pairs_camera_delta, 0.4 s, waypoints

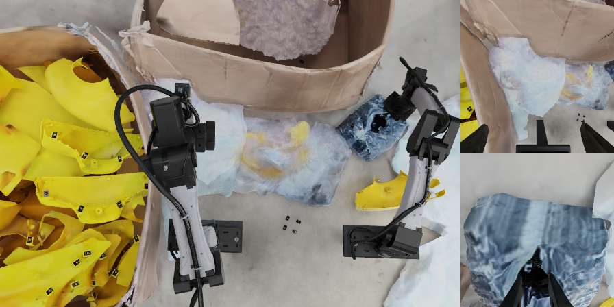R 601 -153 1468, -1 18 98, 70 70 -12, 25. L -102 -61 910, 3 -32 95, 100 3 -2, 92. Camera 1504, 0 -17 -99

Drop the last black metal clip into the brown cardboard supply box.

R: position x=+0 y=+8 z=+6 rotation rx=-0.1 ry=-0.3 rz=-1.5 grip=+1 | L: position x=+0 y=+0 z=+0 rotation rx=+0.1 ry=+0.0 rz=+0.0
